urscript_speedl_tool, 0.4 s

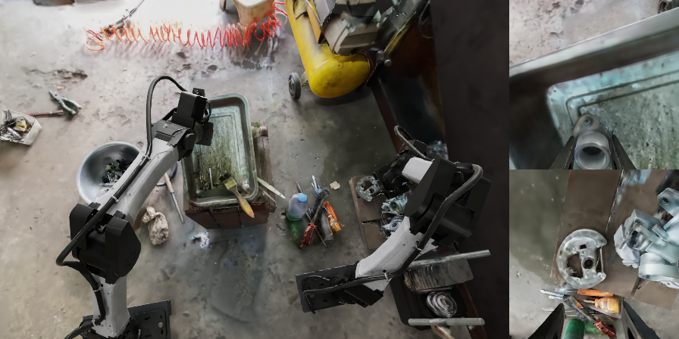R 445 919 250, 18 98 6, 40 -1 -92, 52. L -166 748 380, 0 85 53, 99 8 -13, 33. Camera 1156, 0 95 32, 100 0 0

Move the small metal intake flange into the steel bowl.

speedl(in_tool([0.001, 0.000, -0.001, 0.00, 0.00, 0.00]), a=5) # right
rq_move(113) # right
speedl(in_tool([0.025, 0.002, -0.018, -0.01, 0.05, -0.01]), a=5) # left
rq_move(255) # left
